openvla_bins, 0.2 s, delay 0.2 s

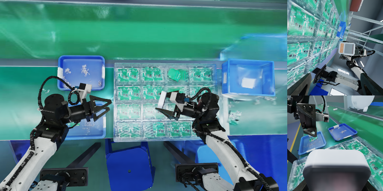R 70 26 674, -94 -26 21, 31 -90 29, 63. L -144 41 650, 91 -21 36, 26 -39 -88, 82. Camera 816, 7 -10 -99

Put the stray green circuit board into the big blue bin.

148 122 130 118 139 140 61 121 130 131 117 115 117 221
